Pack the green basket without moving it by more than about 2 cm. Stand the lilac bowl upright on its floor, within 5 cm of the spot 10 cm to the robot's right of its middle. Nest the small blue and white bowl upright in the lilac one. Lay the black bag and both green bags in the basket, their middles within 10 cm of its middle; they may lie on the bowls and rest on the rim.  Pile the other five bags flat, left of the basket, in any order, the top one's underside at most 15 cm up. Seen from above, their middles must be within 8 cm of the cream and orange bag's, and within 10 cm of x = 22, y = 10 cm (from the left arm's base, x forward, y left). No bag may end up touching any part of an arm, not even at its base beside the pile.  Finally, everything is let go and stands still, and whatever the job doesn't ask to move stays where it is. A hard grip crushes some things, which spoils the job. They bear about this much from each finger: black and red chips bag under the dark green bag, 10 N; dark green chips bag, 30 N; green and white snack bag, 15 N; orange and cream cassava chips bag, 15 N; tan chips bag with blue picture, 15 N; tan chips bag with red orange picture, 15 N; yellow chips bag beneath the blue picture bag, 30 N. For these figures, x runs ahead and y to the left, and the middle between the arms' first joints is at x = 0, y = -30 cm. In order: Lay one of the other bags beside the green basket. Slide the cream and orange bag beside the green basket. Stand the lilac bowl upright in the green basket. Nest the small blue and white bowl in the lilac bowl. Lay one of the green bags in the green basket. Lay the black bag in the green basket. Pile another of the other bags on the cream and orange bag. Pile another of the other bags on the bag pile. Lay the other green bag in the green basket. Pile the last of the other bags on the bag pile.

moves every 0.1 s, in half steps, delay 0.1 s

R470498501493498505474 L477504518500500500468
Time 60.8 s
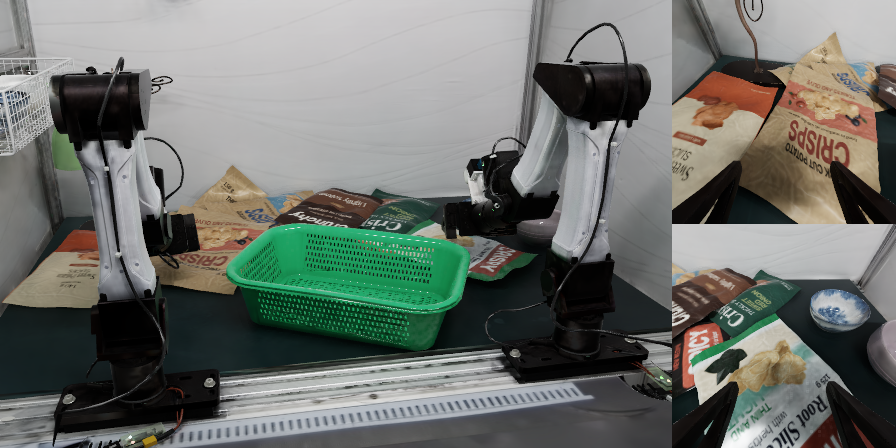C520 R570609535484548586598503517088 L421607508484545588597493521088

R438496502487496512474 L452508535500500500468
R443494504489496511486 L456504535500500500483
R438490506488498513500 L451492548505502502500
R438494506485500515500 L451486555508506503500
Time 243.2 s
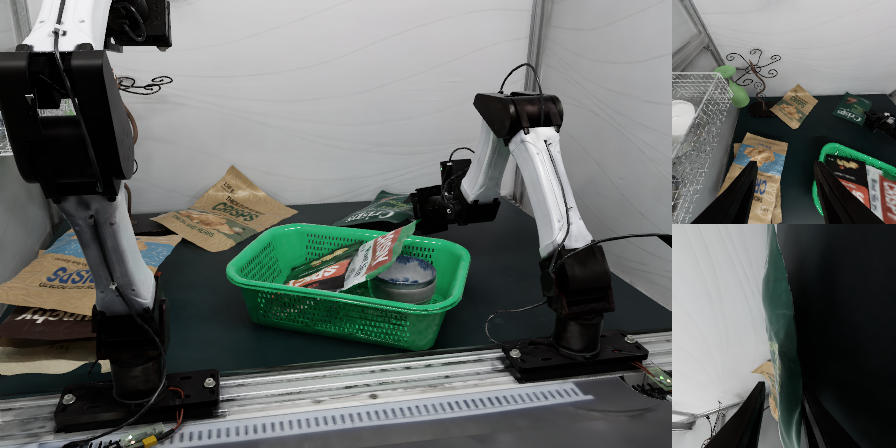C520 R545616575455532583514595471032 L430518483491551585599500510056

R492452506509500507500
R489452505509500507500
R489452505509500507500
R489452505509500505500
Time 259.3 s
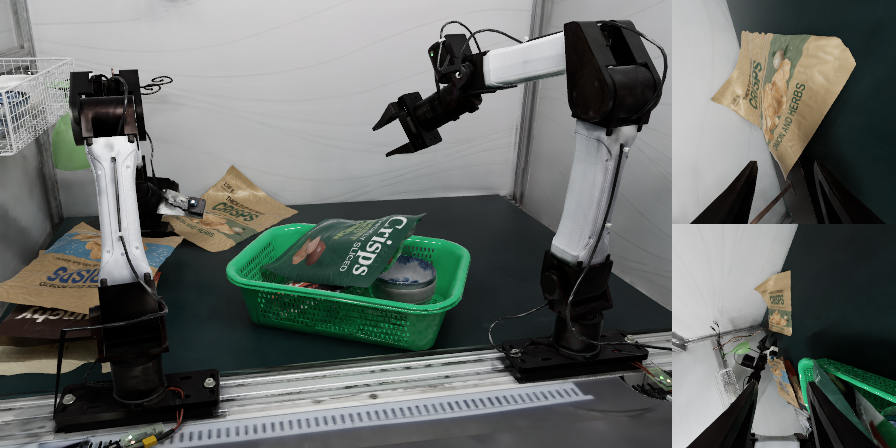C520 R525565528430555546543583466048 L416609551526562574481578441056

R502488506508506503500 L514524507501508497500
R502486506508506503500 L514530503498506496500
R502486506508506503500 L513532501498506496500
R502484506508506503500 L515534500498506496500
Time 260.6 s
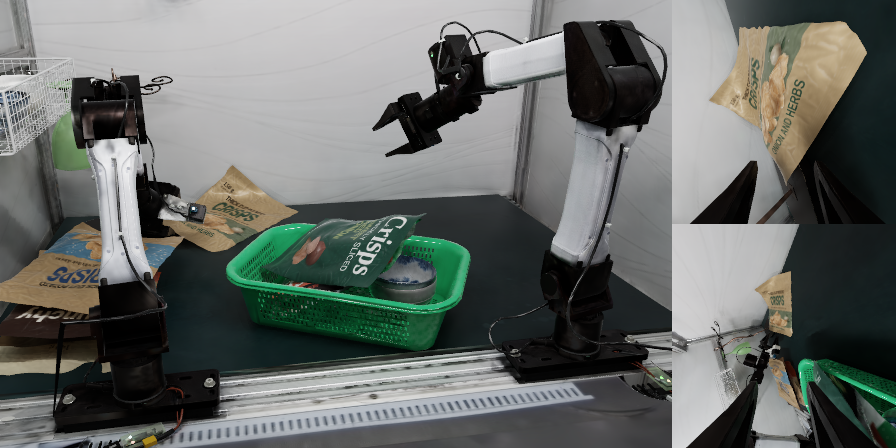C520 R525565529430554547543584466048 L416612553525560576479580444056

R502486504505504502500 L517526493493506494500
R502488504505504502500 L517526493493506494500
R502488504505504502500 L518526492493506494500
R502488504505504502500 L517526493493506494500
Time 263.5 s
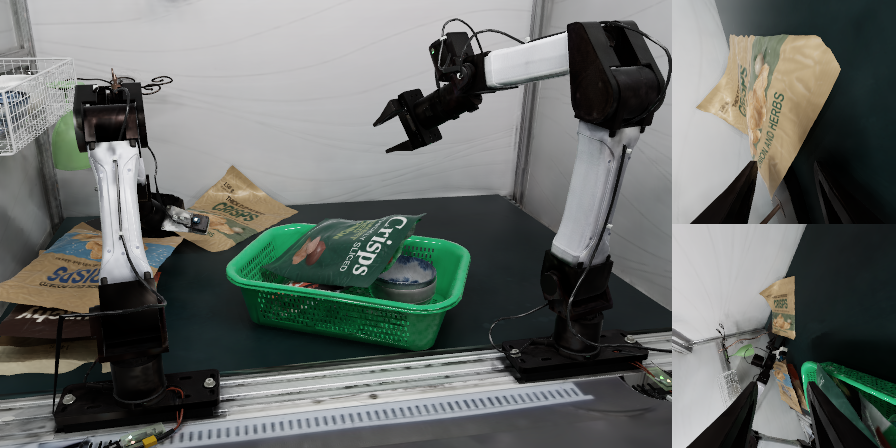C520 R525563529431553550541585467048 L418618552529561574479579442056

L502518499
L502518499
L500500500500500500500
L500500500
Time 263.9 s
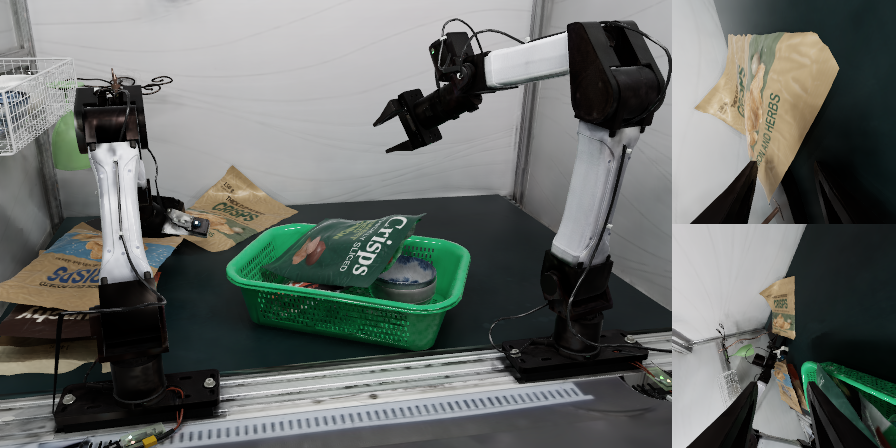C520 R525563529431553550541585467048 L418619552529560574479580443056

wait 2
L503500507
L507500517
L510500524
L510500530
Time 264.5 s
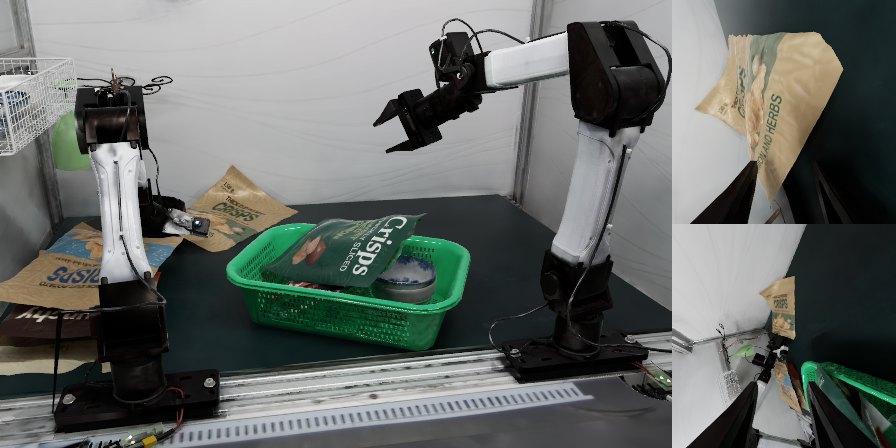C520 R525563529431553550541585467048 L419619553529560574479580444056

L508502529
L503502529
L504502531
L504502535498494501500
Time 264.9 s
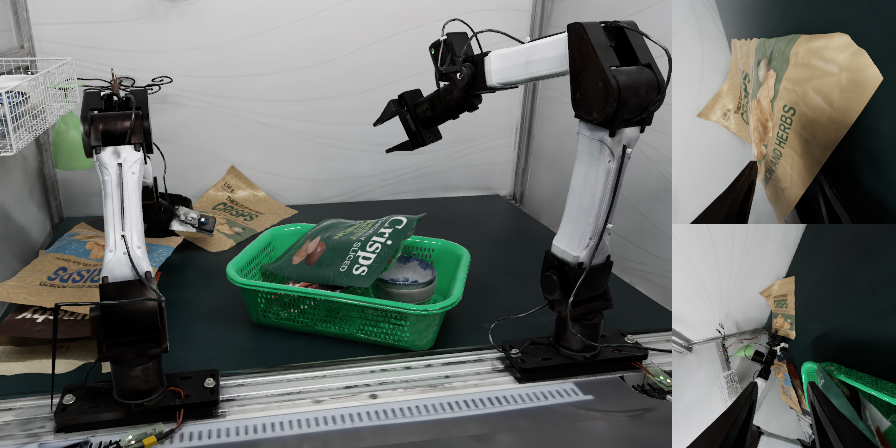C520 R525563529431553550541585467048 L422619558531560574477580444055

L505502539498494501500
L507502543498494501500
L503502529497492499500
L499502518497492499500
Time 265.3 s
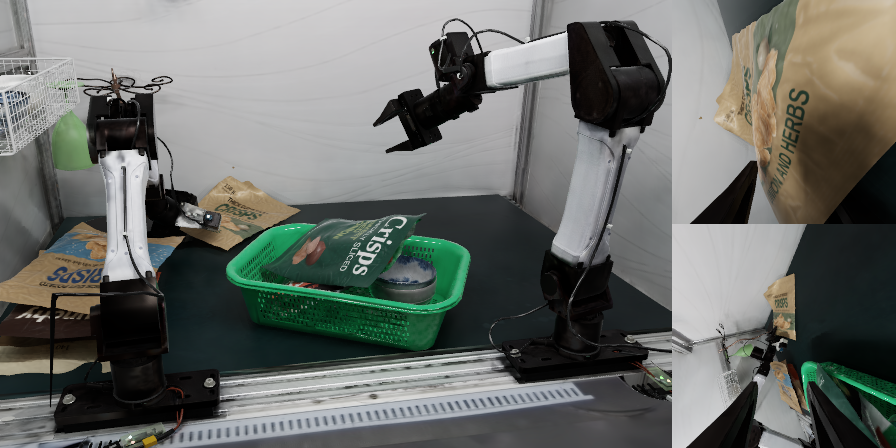C520 R525563529431553550541585467048 L423619563531560574477580445055

L497486508505492496495
L494470507513492495495
L494450507520494492494
L495430509528494489494
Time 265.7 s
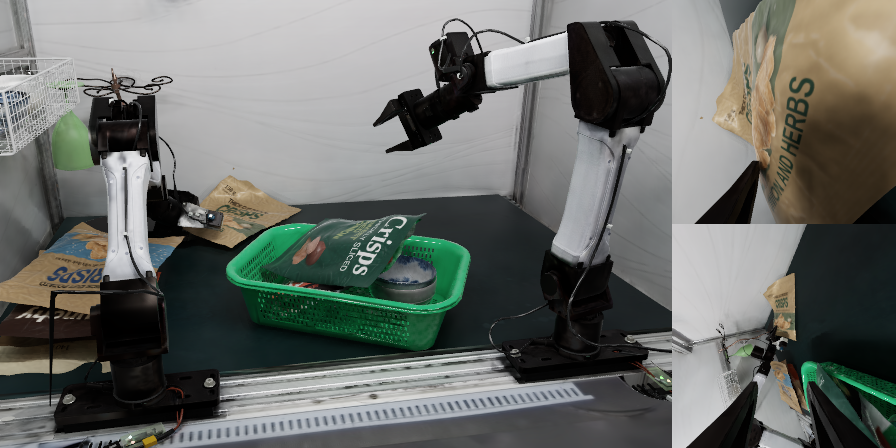C520 R525563529431553550541585467048 L424620564531558575479581446051

L493410509533494486494
L493392509538496487494
L493382514540496488494
L488374518541496490494
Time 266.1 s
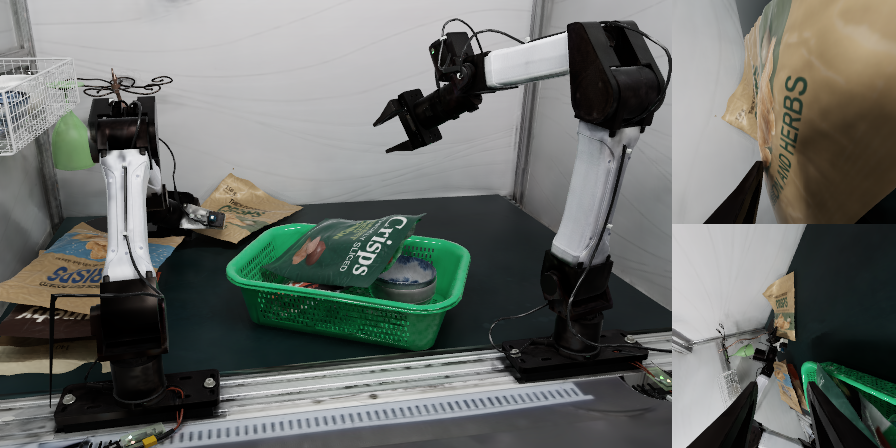C520 R525563529431553550541585467048 L426618563534550579484586452043

L483386518536496492494
L483402516529494497494
L482422509521494498494
L483436505516494498500
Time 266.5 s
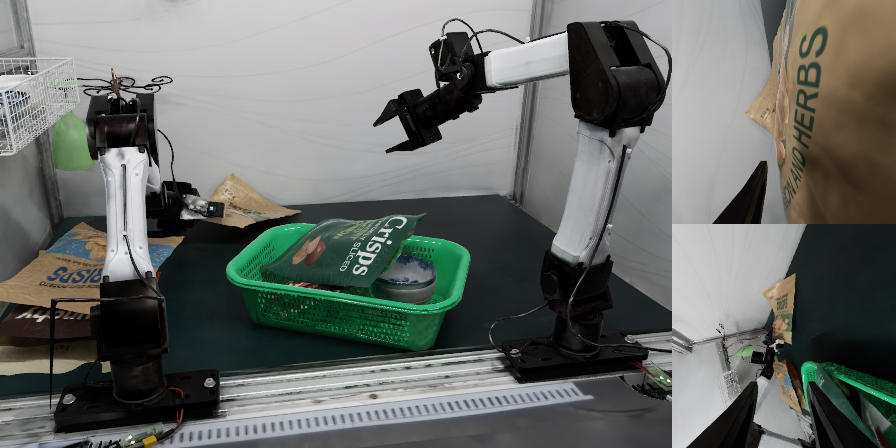C520 R525563529431553550541585467048 L426610565536541584488591461034

L483440505514496498500
L483440505513496499500
L483442505513496501500
L481442506513496501500
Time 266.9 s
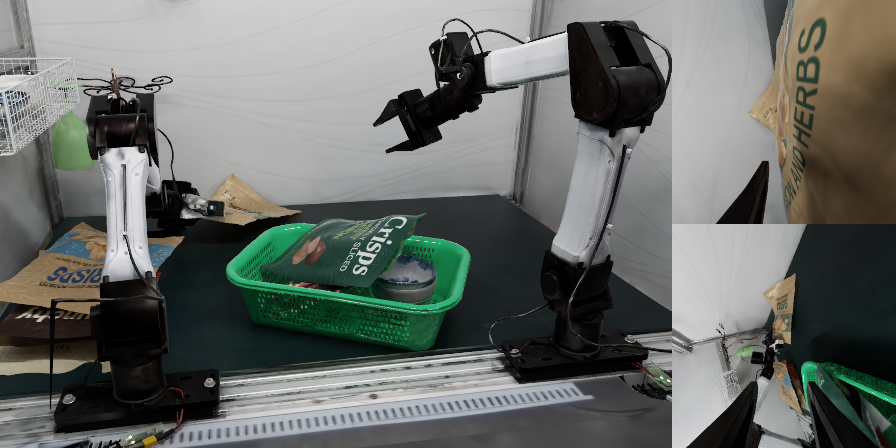C520 R525563529431553550541585467048 L426610565536539585488592462032

L481442506513494501500
L481442506513494501500
L481442506513494501500
L481442506513494501500
L481442506513494501500
L483448505511496500500
L486464503509496501500
L491482504
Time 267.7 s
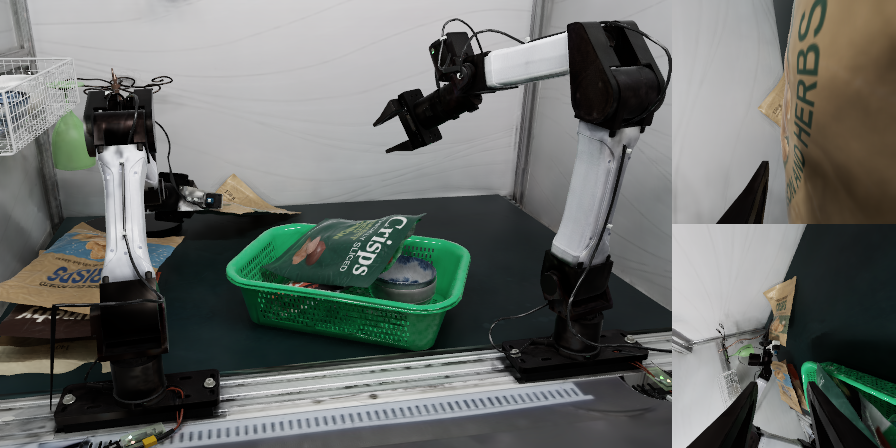C520 R525563529431553550541585467048 L425604565535536586489593465032

L494490502
L494492502
L494492502
L494492502
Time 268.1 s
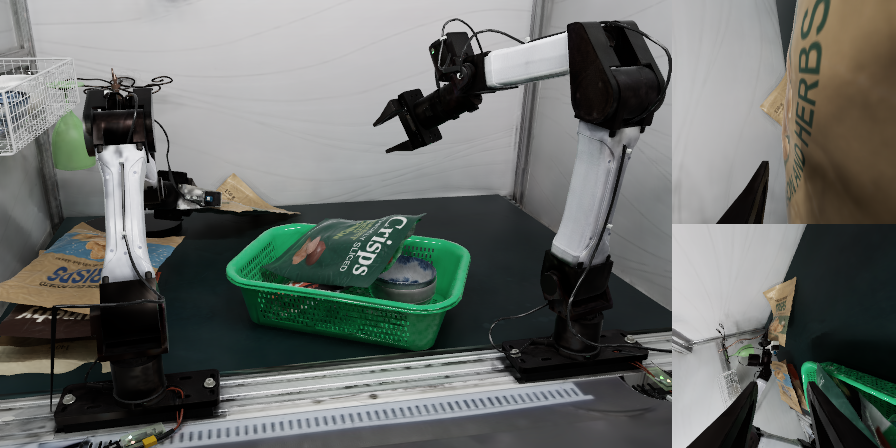C520 R525563529431553550541585467048 L425604565535535587490593466032

L496492502
L496492502
L496492502
L496492502
L494492502
L496494502503498501481
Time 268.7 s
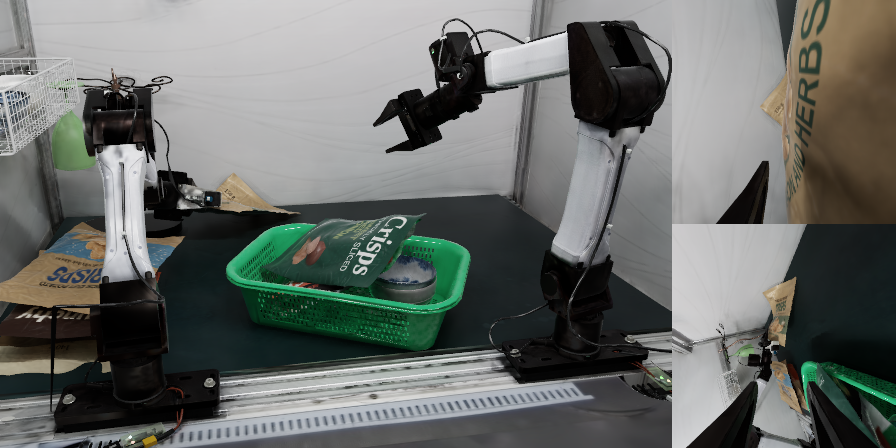C520 R525563529431553550541585467048 L425604565535535587489594466032

L496494502501498502481
L496496502501498502490
hold
hold
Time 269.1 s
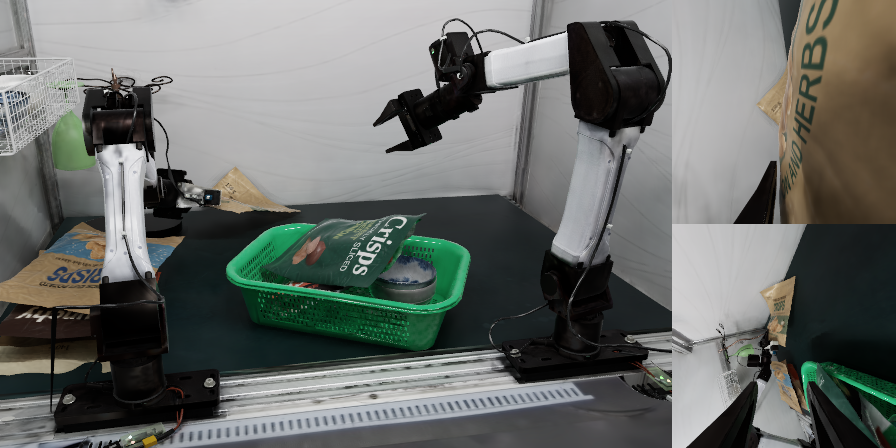C520 R525563529431553550541585467048 L424602565534534588489594468017

L498504501
L498504501498500501507
L498504501
L498504501
L498504501
L498504501
L498504501
L498504501
L498504501
L498504501
L498504501
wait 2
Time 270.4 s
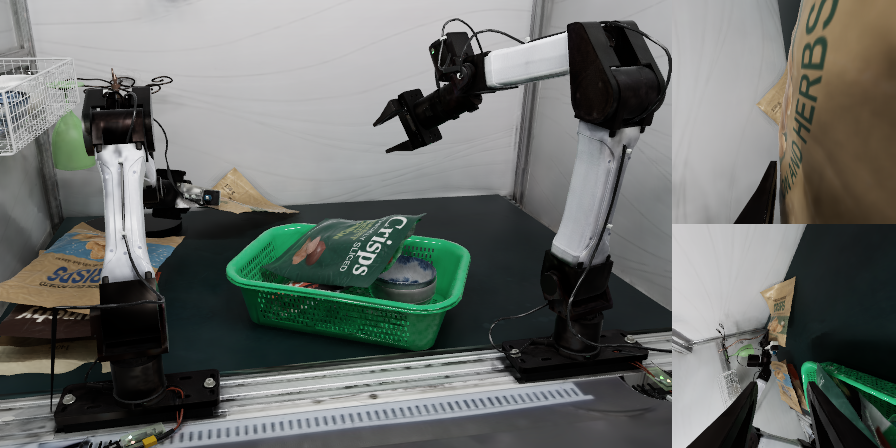C520 R525563529431553550541585467048 L424603565534535587489594467016

hold
hold
hold
hold
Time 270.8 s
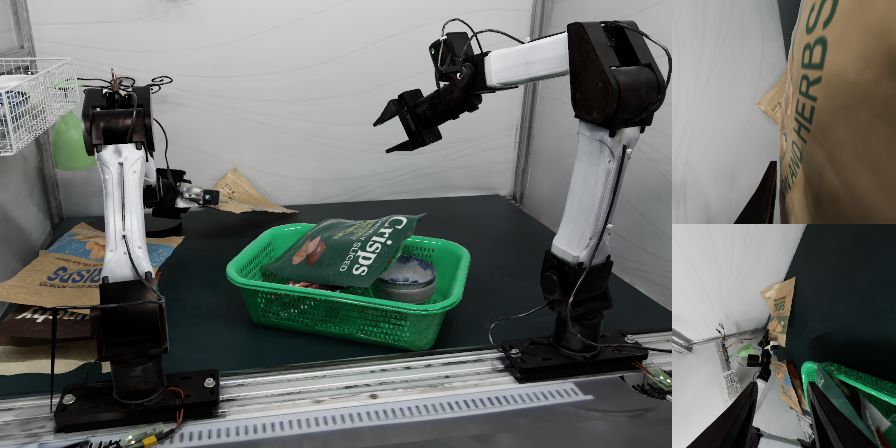C520 R525563529431553550541585467048 L424602565534535587489594467016

hold
L504476490
L506450478
L507426454500496500500
L507410432502492499500
L501436413502486499500
L496470406499482498500
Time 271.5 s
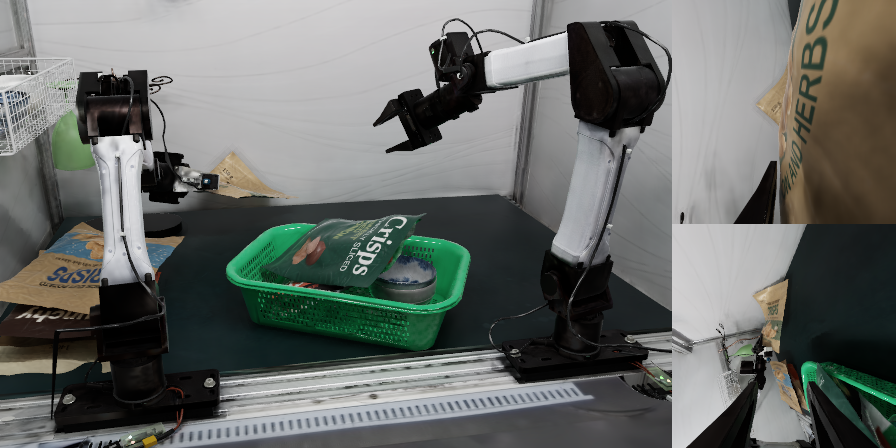C520 R525563529431553550541585467048 L425590559532533589488594469016

L491502404498476494500
L488512429498480494500
L485500433502478495500
L482486430507476497500
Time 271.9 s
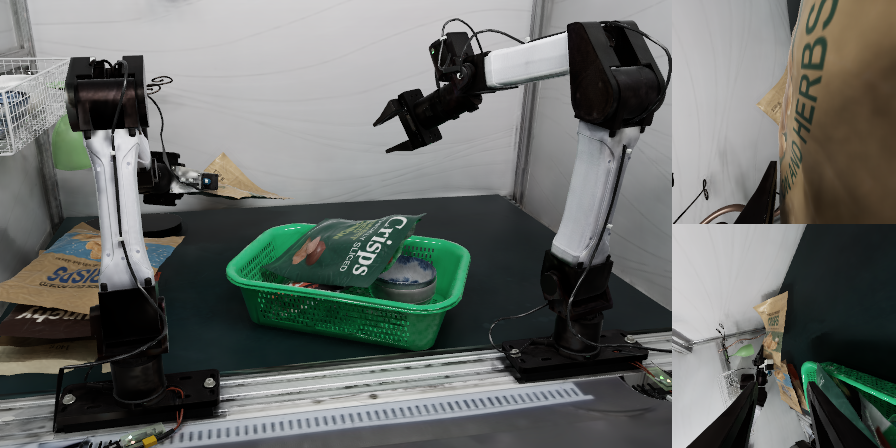C520 R525563529431553550541585467048 L425588545525535590491594467016

L484484414507472497500
L487482432507476497500
L483482433507474497500
L481488428507470497500
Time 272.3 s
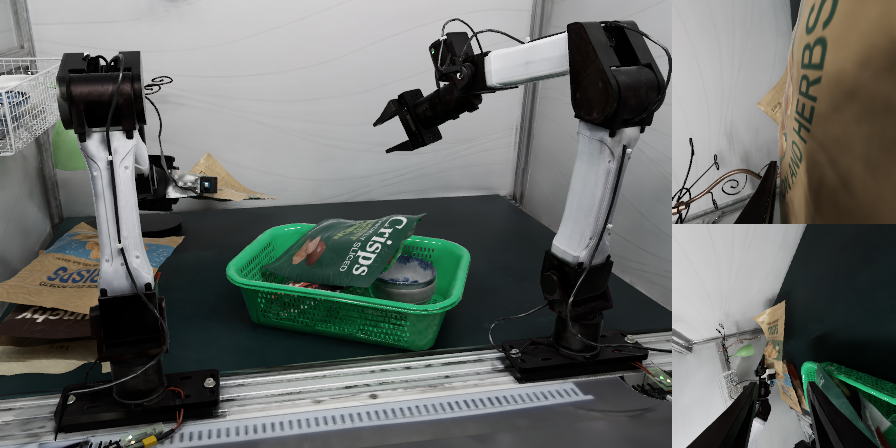C520 R525563529431553550541585467048 L423586533515533593494595468016

L483496412507466495500
L485494433507472495500
L482488436508468494500
L480490430508462494500
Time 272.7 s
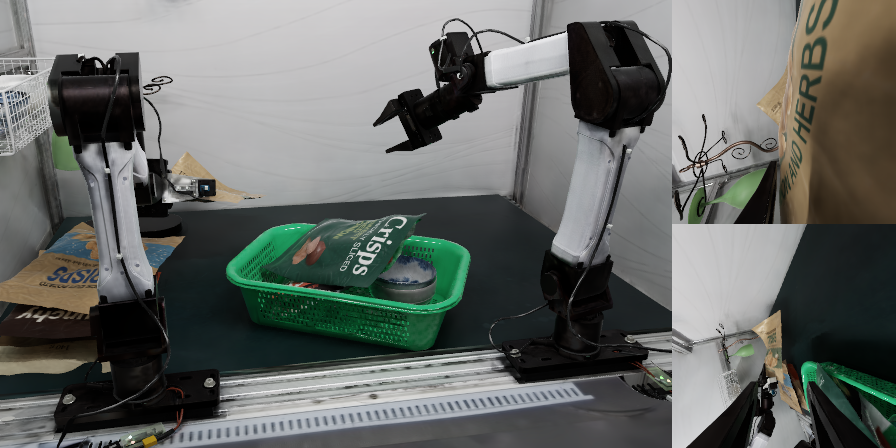C520 R525563529431553550541585467048 L421584521501530595499595470016

L484498431507464495500
L483494433507458495500
L477496438508452494500
L473500429508444492500
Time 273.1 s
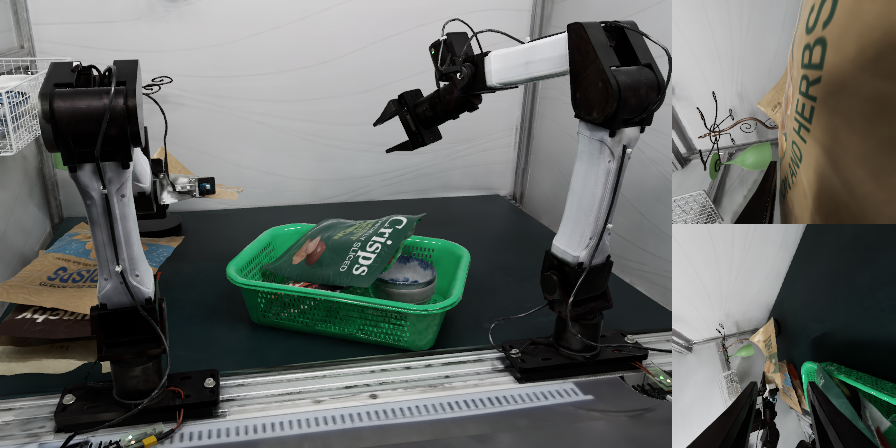C520 R525563529431553550541585467048 L419580512485526595503597474016

L467504425508440492500
L463504416506436493500
L459508406505436491500
L460512398503436492500
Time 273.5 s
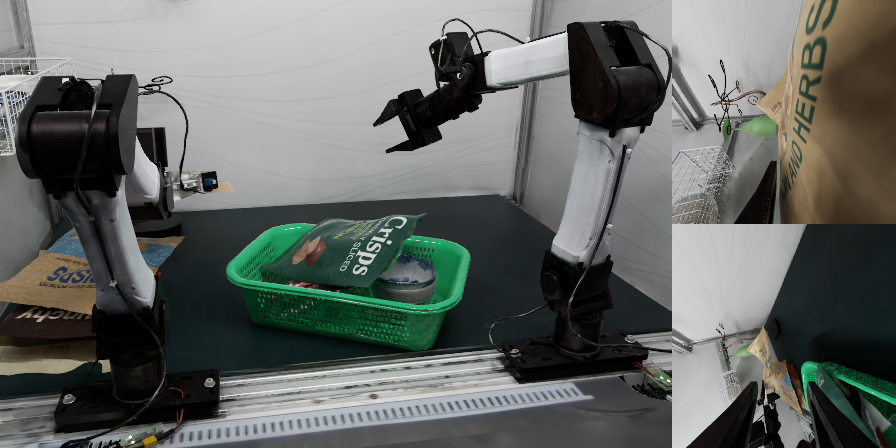C520 R525563529431553550541585467048 L417577502462520590509598482016

L460514393503436492500
L466522412500448494500
L469528409498450494500
L470532402496448495500
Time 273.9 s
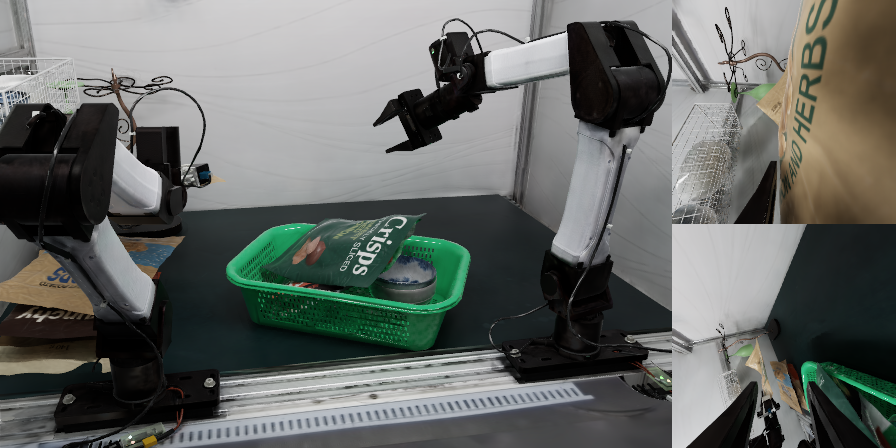C520 R525563529431553550541585467048 L413573489441517579515598491016

L478532416497458497500
L476532417497456497500
L476538417493456499500
L480542411493454499500
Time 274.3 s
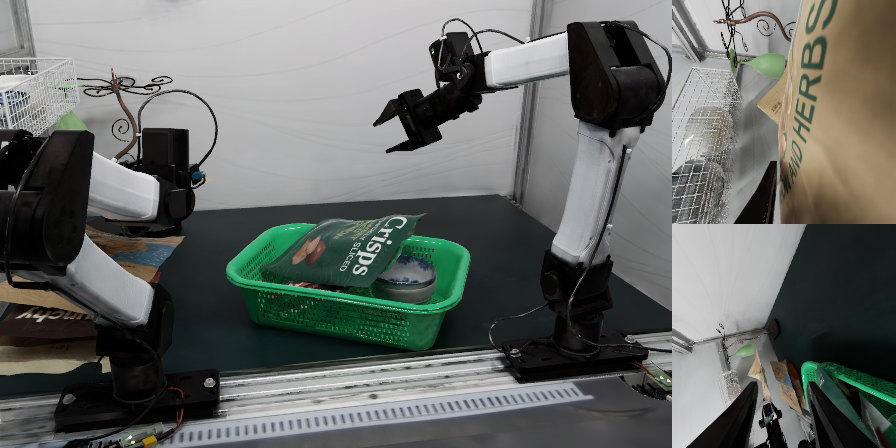C520 R525563529431553550541585467048 L411573478428516567518598495016

L481540406494452500500
L482540404494452502500
L483532407497454503500
L483520427500464506500
